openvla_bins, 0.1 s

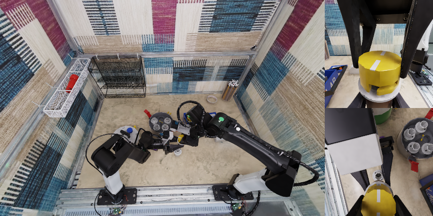R 103 156 717, -47 43 77, 26 -77 59, 42. L 99 188 759, 100 -5 -4, 2 78 -62, 36. Camera 882, -1 -63 -78

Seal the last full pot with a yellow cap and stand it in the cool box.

128 128 128 129 143 147 75 128 128 128 128 128 128 59
